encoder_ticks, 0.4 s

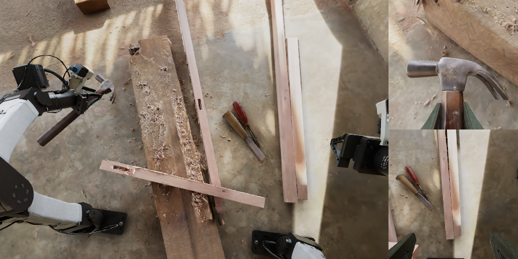R joints -13 78 98 -84 -7 -11, 278 -353 307, 46 1 -89, 1 -100 -1, 92. L joints 23 104 70 -32 36 46, 413 376 99, 53 -42 -74, -54 -84 9, 27. Camera 148 -13 771, 26 5 -96, 12 -99 -1
1902,2935,3163,1096,1973,1919,92,2309,3236,2845,1685,2461,2567,27

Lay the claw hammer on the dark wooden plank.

1902,2935,3163,1096,1973,1919,92,2243,3144,2923,1689,2411,2403,0
